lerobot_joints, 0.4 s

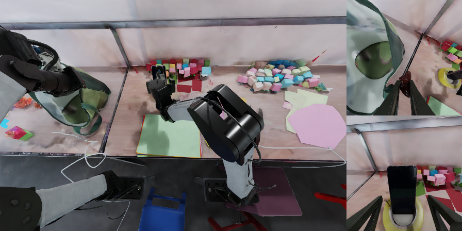R joints 42 125 70 41 33 8, 489 79 133, 97 13 -19, 13 -99 -2, 92. L joints 26 83 73 -39 6 -7, 367 387 231, 64 19 -74, 45 -88 16, 21. Camera 56 -1 556, 47 2 -88, 2 -100 -1
{"right_j1.pos": 41.6, "right_j2.pos": 125.1, "right_j3.pos": 70.3, "right_j4.pos": 41.4, "right_j5.pos": 33.2, "right_j6.pos": 8.4, "right_grip.pos": 99, "left_j1.pos": 25.8, "left_j2.pos": 82.8, "left_j3.pos": 73.2, "left_j4.pos": -38.6, "left_j5.pos": 6.1, "left_j6.pos": -7.0, "left_grip.pos": 22}

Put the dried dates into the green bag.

{"right_j1.pos": 41.5, "right_j2.pos": 129.6, "right_j3.pos": 73.6, "right_j4.pos": 41.3, "right_j5.pos": 32.7, "right_j6.pos": 7.5, "right_grip.pos": 100, "left_j1.pos": 35.7, "left_j2.pos": 86.7, "left_j3.pos": 69.0, "left_j4.pos": -25.5, "left_j5.pos": 3.0, "left_j6.pos": 3.2, "left_grip.pos": 19}
